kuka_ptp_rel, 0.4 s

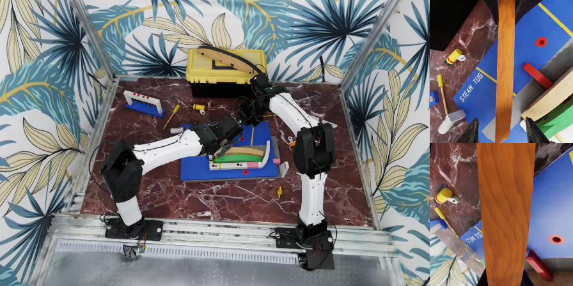R joints 21 121 104 -53 -23 64, 429 -61 111, 13 49 -86, -60 -65 -47, 20. L joints -53 99 79 -42 -27 2, 319 19 147, 61 -5 -79, -60 -69 -41, 47. Camera -179 10 979, 50 2 -87, 5 -100 1

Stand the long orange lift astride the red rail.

R: PTP_REL {A1 0.01, A2 0.02, A3 0.02, A4 -0.06, A5 0.10, A6 -0.04}
R: GRIP(0.0)
L: PTP_REL {A1 -0.32, A2 0.38, A3 -0.14, A4 0.67, A5 -0.46, A6 0.65}
L: GRIP(47.9)
